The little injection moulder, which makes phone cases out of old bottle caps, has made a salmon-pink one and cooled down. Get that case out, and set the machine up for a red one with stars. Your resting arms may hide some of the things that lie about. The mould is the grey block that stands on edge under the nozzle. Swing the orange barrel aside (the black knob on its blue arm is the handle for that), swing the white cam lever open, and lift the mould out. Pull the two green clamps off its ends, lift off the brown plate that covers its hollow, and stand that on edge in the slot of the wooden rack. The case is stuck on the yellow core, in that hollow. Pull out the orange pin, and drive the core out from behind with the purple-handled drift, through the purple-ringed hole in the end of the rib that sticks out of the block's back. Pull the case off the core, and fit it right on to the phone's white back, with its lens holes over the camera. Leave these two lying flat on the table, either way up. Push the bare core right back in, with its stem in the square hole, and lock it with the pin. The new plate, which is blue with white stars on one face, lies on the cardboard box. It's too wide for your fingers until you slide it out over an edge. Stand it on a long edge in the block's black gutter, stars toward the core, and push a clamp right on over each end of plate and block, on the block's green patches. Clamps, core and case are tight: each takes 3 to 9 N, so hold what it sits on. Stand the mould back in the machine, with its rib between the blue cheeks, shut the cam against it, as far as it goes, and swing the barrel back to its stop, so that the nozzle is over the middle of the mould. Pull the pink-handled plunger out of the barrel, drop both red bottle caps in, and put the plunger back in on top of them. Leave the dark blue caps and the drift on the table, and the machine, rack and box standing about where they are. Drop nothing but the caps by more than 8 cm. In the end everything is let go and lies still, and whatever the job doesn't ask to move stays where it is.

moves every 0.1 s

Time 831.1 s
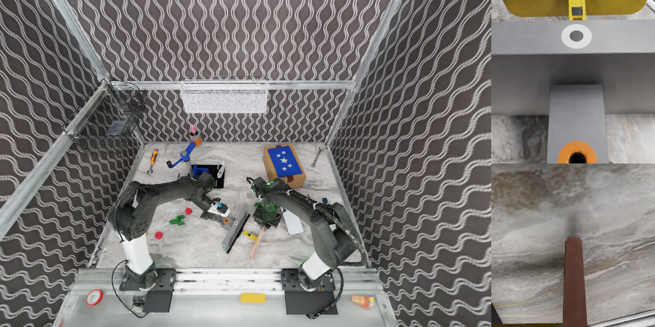C552 R520704320486597478587502451010 L481706329565565460449498414035

R503469500500499501491 L500500500500500501530
R503461501 L500499501501499500519
R497455506501496504491 L492475507502498499500
R493454509499494504491 L486452513502497497500
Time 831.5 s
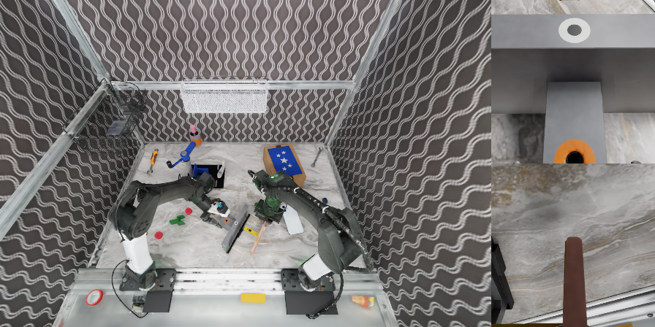C552 R520694322484597480588504452010 L480707328564565459449497414059

R485452519499490506491 L486440517501492494500
R478453526498488508491 L488436519500487490500
R475468528497486508491 L491442511496486488500
R474480527496486508491 L495447508493485487500
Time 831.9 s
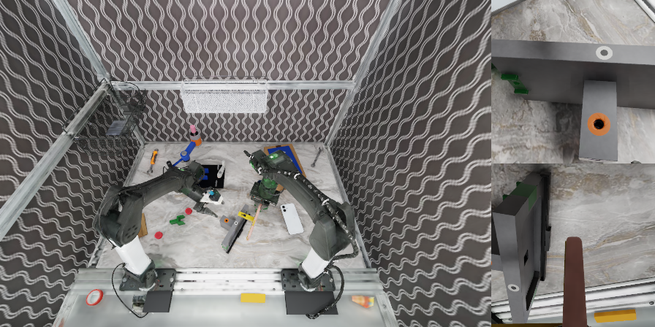C552 R514677332479596484592514462010 L476693336571563468458502409059

R476488524496486508491 L498450509493486487500
R475492527499486510491 L499448510494485486483
R473494530502486512491 L500447511496485485483
R473496530503487512491 L500448512497486485490
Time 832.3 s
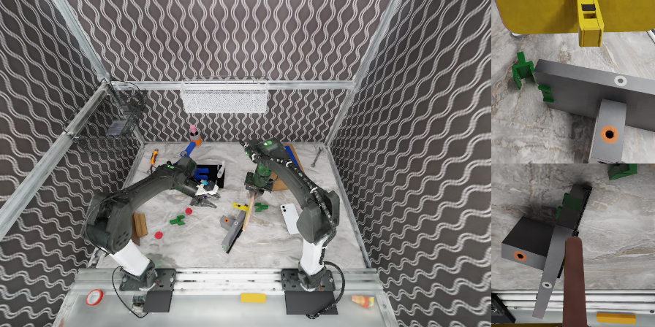C552 R507673343474595482595522477010 L475680340581554478473500404043

R478499521502490510491 L500459508497490487500
R480501519502491509491 L500466506497492489500
R482502517502492509491 L500470505498493490500
R480501521504493509491 L499470504499493491500
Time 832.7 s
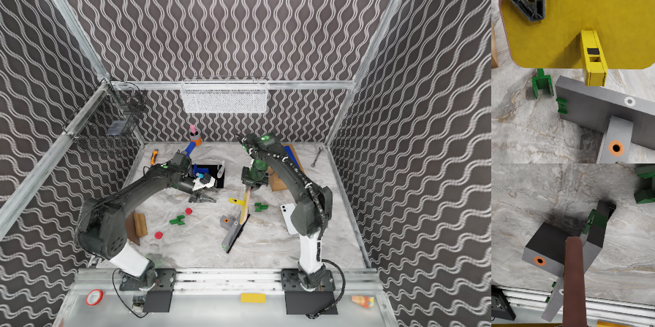C552 R503672348469594483595529487010 L474674343586548483482498402042

R483503516503495507491 L499472503500495492500
R484503515502495507491 L500474502501496492500
R484503515502496507491 L500476502501496492500
R483503516502496507491 L499476502501496492500
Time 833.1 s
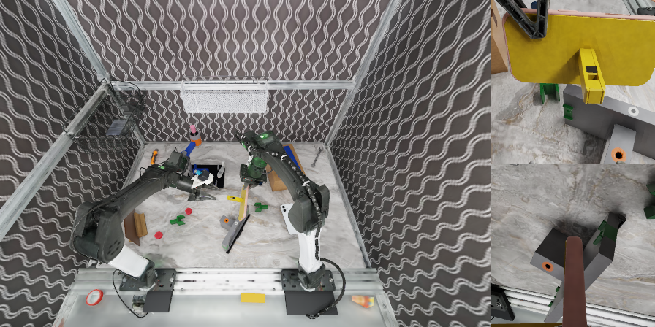C552 R501671351467593484595532492010 L474671344588546486486497401042

R484504515502496507491 L499475502502496492500
R485503515502497507491 L499476502502497493500
R485503515502497507491 L499477501502497493500
R485503514502497507491 L499477501502498493500
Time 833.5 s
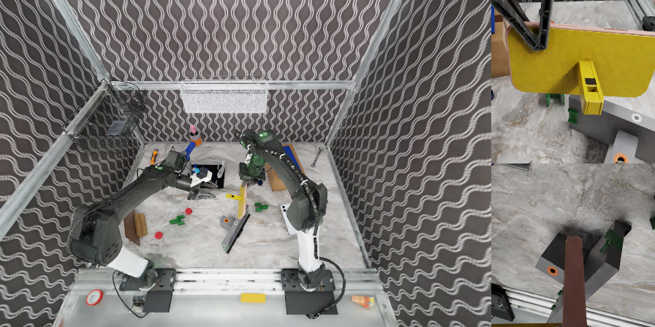C552 R499671353465593485594534496010 L474669345589544490490496401042

R486503512501498506491 L500479500502498494500
R488504510501499505491 L500481499503499494500
R489504509501499505491 L500482498503500495500
R489504508500500505491 L500483498503500495500
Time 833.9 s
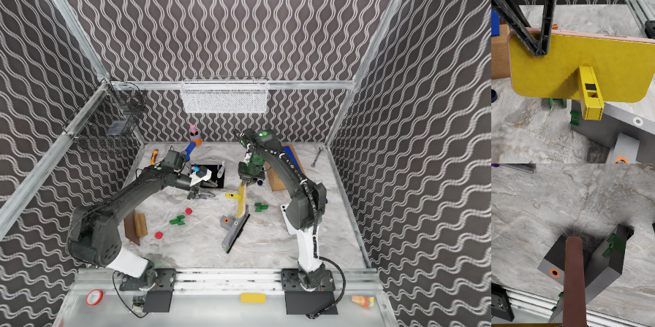C552 R499671354465592485594535497010 L474668345590543491492495400042

R489504508500500505491 L500483498503500495500
R489504508500500504491 L500483497503501495500
R491504507500500504491 L500485498503501495500
R493503505 L500491499502500497500
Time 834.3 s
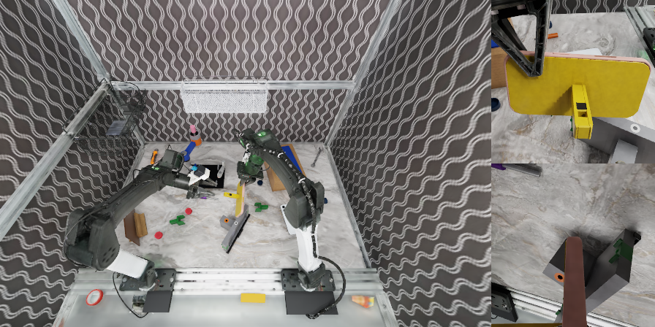C552 R497672355462591485593538497010 L474664345591540491491498400042

R496500503 L500496500
hold
hold
L500502500
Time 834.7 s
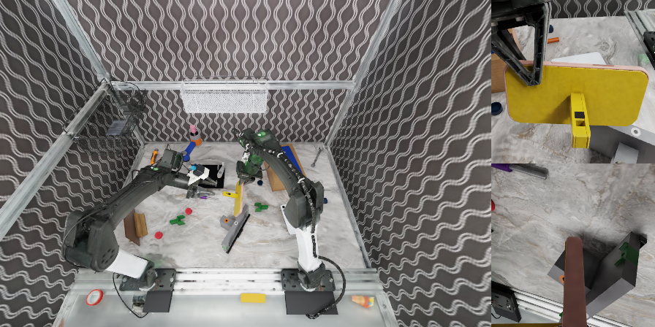C552 R496672356461591485592539498010 L474663345592539492491499400042

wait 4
L506506499502500502500
L513511499504500505500
L517513499506499506500
L519513500508499506500
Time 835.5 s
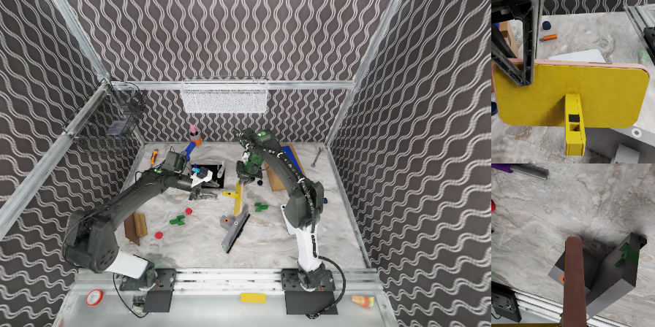C552 R496672356460591485592540498010 L477666343591541491490500400042

L517512503508498506500
L516511505508497505500
L516510506507497504500
L515510506506497502500
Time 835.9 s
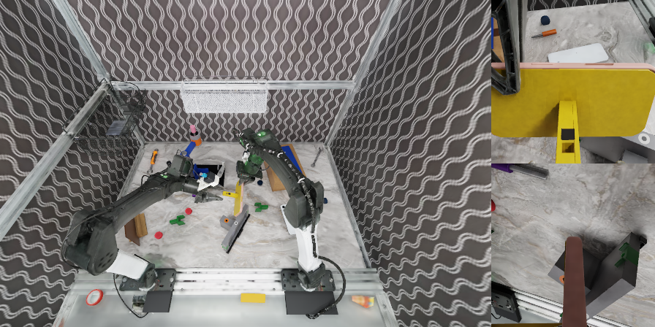C552 R496672356461591485592540498010 L481669342590544493490504401042

L515510507505498501500
L516511506504498501500
L513509506503498502500
L509509507502498502500
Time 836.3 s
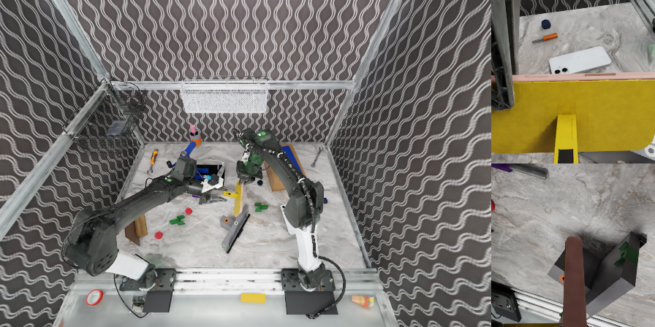C552 R496672356461591485592539497010 L485670342590543494490507401042

L505509508501497503500
L503510507501498503500
L503510506500498503500
L503510506500498503500
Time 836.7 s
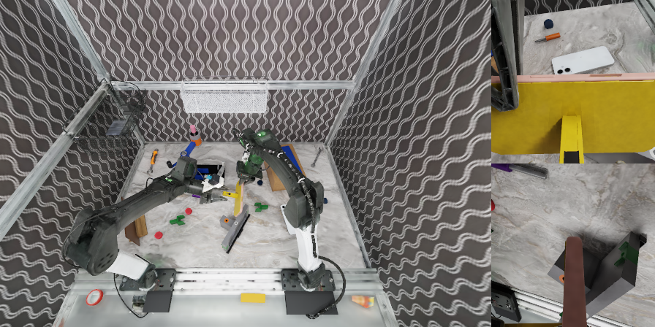C552 R496672356461591485592539497010 L485671343590543495491507401042

L503508505500498503465
L502504503501499502465
L501501502501500501483
L501500501501500500495
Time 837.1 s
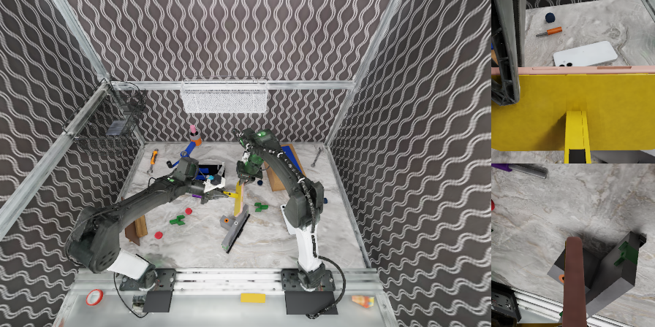C552 R496672356461591485592539497010 L486672344589545496492507401014

L501500501501500500495
L500500501501500500495
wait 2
R500500500501500499523
R500500500501500500523
R500500500500500500519
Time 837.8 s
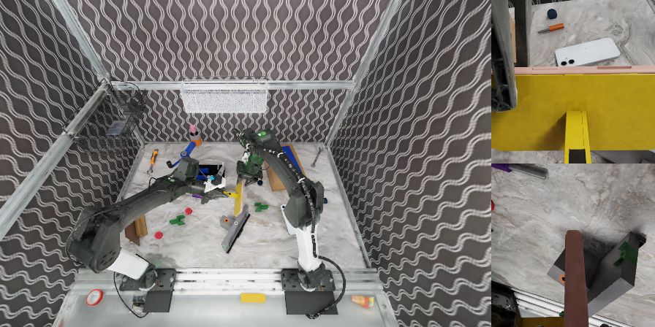C552 R496672356461591485592539497031 L486673344589546497493507401014

L501496498
L501495498
L501495498
R503493501503500501500 L501495498
R505487501504499502500 L501495498
R507483502505499503500 L501496498
R508479502506499503500 L501496498
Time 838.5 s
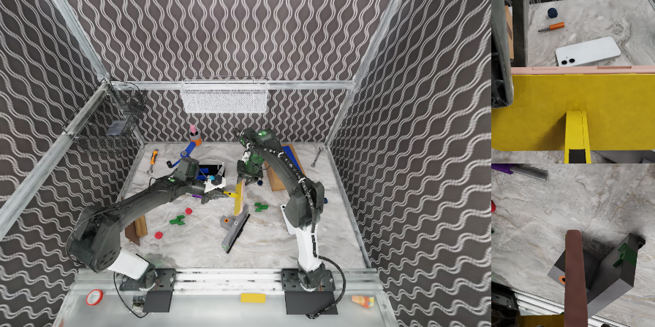C552 R497671357460591486592540498032 L486674344589546497493507401014

R508478501507498503500 L501496498
R507478498506498503500 L501496498
R507479497506498503500 L501496498
R509480497506495504500 L500496499
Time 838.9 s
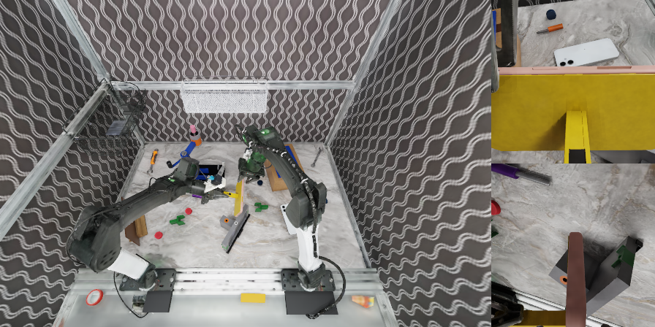C552 R498669358459590489591541499032 L486673344589546496492507401014

R510481497507492505500 L500497499
R510482497507490506500 L500497500
R507484496505492506500 L500498500
R504486494504494505500 L500498501
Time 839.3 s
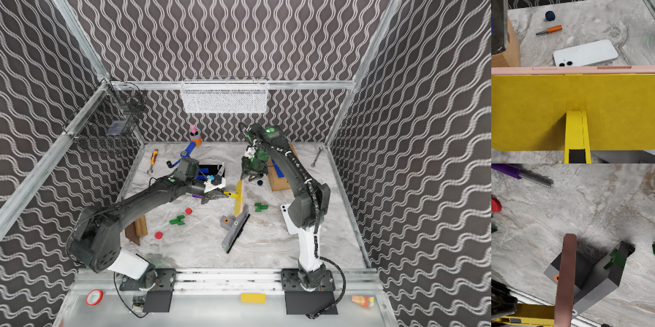C552 R500667359457590490590543506032 L486673344589545496492507401014

R501487493503496504500 L500498500
R501488493502497504500
R501489493502498503500
R501490493501498503500
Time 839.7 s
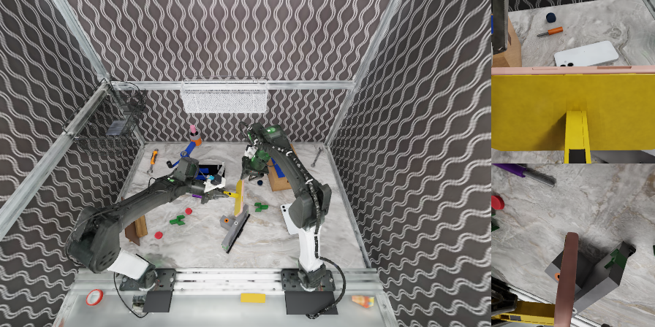C552 R500666359456590490589544508032 L486672344589545496492508401014

R501491494501498502500
R501495496
hold
hold
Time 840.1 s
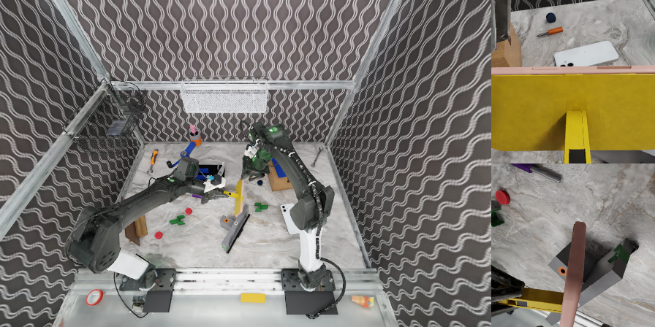C552 R501663357455589491588546510032 L486672344589545496492508401014

hold
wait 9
R503501501505496504500
R506500501511491509500
R509498501516487512500 L498499502498500495490
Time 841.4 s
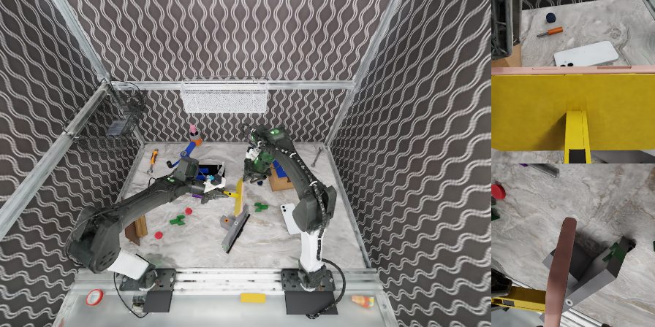C552 R503666355453588489587548513032 L486672344589545496492508401014

R508490504522485516500 L496498503496500490490
R504487506525483517500 L496499502495501487490
R502489505525482516500 L496499502494501486490
R500492506526481515540 L497497503495501486490
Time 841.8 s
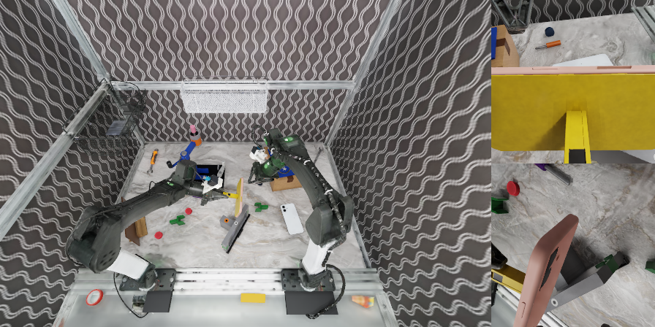C552 R507664354443582498577554534041 L486673343593535494491506401014

R500494505526481515540 L499497503495502486490
R500494505526482514540 L499499503495502486490
R500492505527482514522 L498501504495502486490
R499491505528482513512 L499502505495501486490
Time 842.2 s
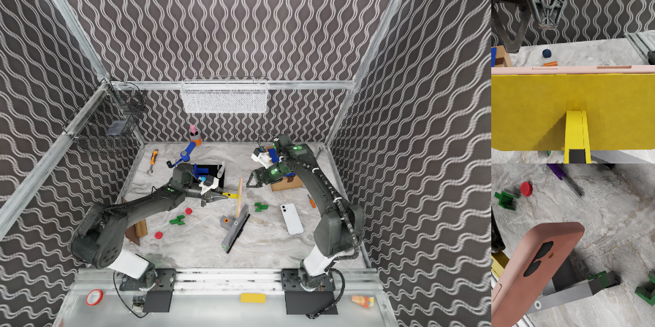C552 R509665353434575504564553555092 L486672342597522491490503401014

R499492504528482513500 L501501506496500487490
R499492503528483512500 L501499507497499487490
R499493503528483512500 L500498507497499487490
R498492503529483511500 L499498507498499490490
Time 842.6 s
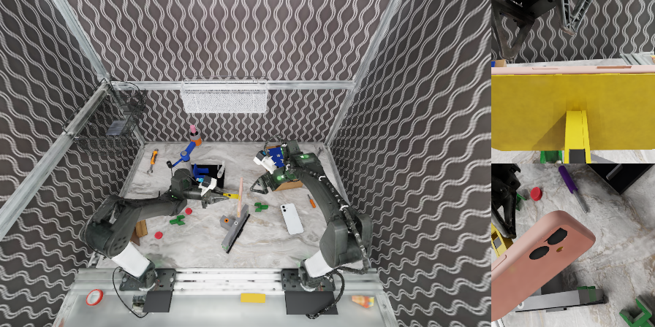C552 R511665352427567509550545574092 L487673342599510489489500401014

R498492503529483511500 L498497507499498493490
R497492502529484511500 L497496507500497496490
R497492502529484511500 L497499507499497498490
R496492501530485510500 L497505507497497500490
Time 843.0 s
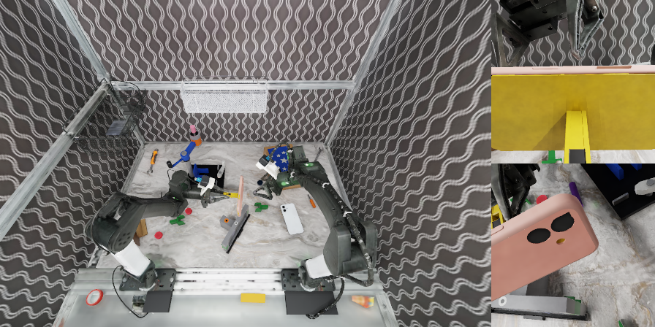C552 R512666351420559513536529589092 L487670342599505488488502401014

R496491501530485510500 L497507508497496501490
R496492500530485509500 L497508507497496501490
R496491501531485509500 L498507506497497501490
R496492500531486508500 L499505505498497501490
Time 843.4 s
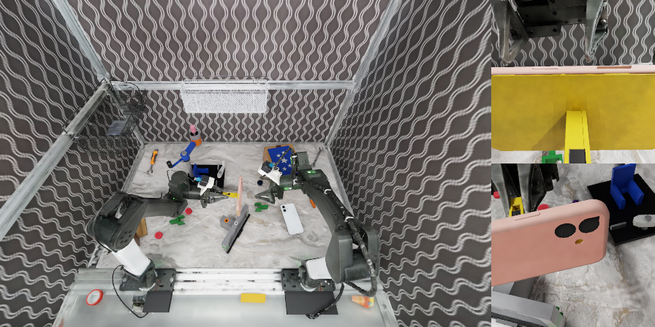C552 R512666350415550516523508597092 L486672343599505489489500401014

R495492499531486508500 L500502504
R495491499531487508500 L500500503
R495491500531487508500
R495492499531488507500
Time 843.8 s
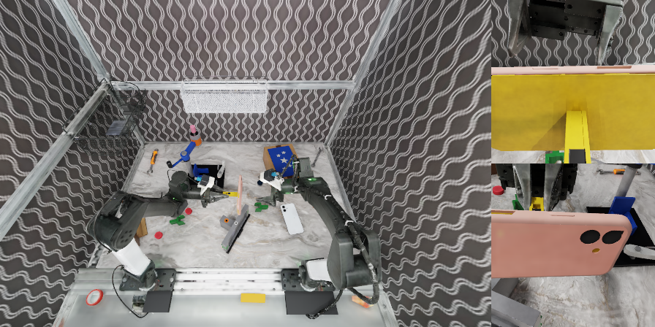C552 R512667349411542517513487598092 L486672344599505491491499400014

R495493499531488507500
R495493498531488506500
R495492498531489506500
R495493497530489506500
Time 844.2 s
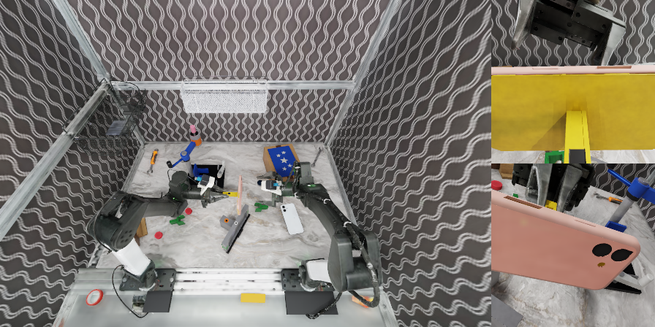C552 R511668347407533517503460592092 L486673344599505491491498400014

R495493496529489506500
R495494496530489505500 L500498499
R494494496530490505500 L500498499
R494496496530490505500 L500498499
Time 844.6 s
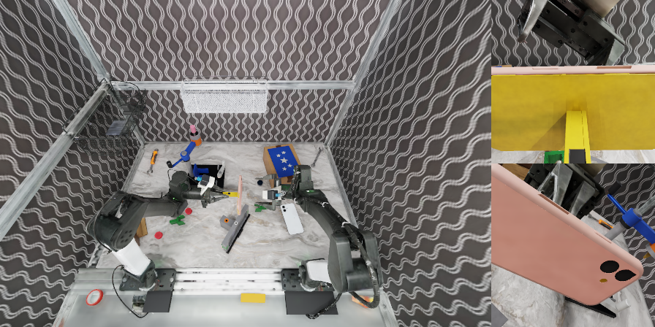C552 R510669346405526516497439579092 L486673344599506491491498400014

R494496497531490505500 L500498499
R494495497531490505500 L500498499
R493498497531491504500 L500498499
R493501497530491504500 L500498500
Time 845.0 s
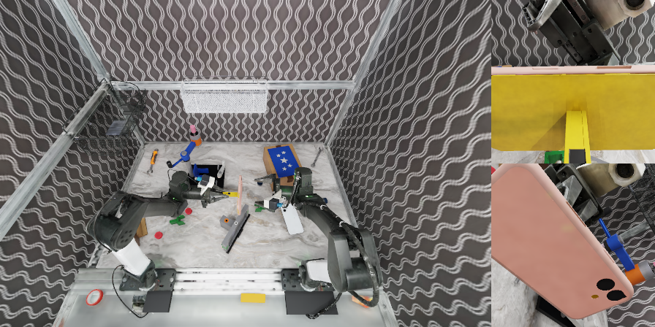C552 R509668345403519515494421561092 L486673344599506491491498400014

R493503497529491504500 L500498499
R493502497530491503500
R492502496530492503500 L500498500
R492501495530492503500
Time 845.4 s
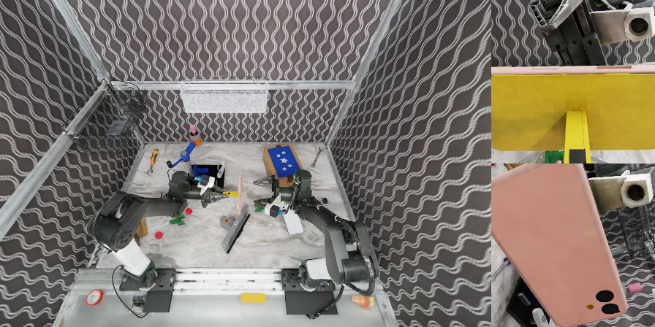C552 R508670344402512512493406534092 L486673344599506491491499400014

R492503494530492503500
R492503495529492503500
R492504495528492503500
R494502496521494502500
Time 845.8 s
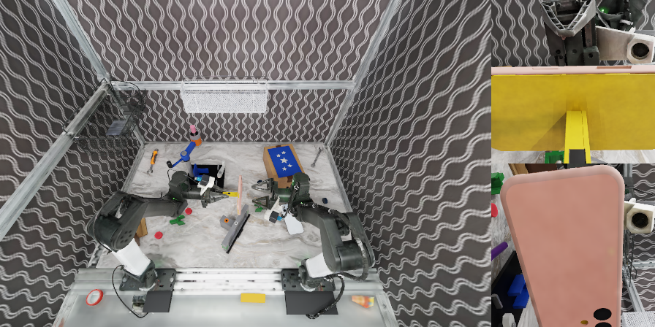C552 R506672343401508508493401510092 L486673344599505491491499400014

R496501497514496502500
R497499497508498501500
R497502498504499501500
R497504499
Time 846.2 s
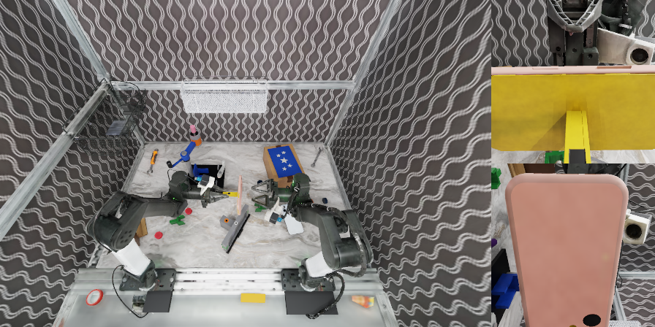C552 R506671343400506507494400499092 L486673344599505491491499400014

R497504499
R497504499
R498502500
hold
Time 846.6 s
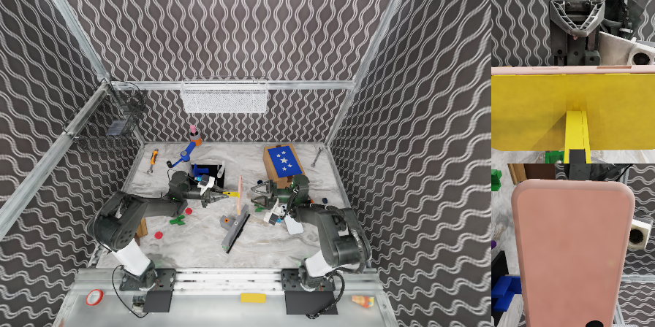C552 R506672342400505506495400498092 L486673344599505491491499400014

hold
hold
hold
hold
